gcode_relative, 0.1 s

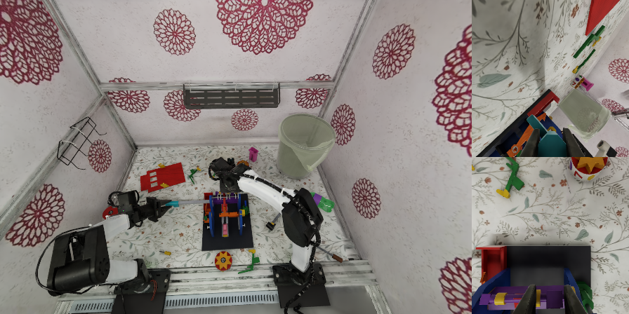R 342 -49 145, 43 2 -90, 2 -100 -1, 27. L 300 248 80, 56 -63 -54, 70 1 72, 20. Camera -116 -46 884, 65 -3 -76, -4 -100 0

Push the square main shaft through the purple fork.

T1 G91 G1 X-0.2 Y0.4 Z0.1 A0.0 B0.0 C0.0 S27.9
T2 G91 G1 X0.0 Y0.0 Z0.0 A0.0 B0.0 C0.0 S0.0
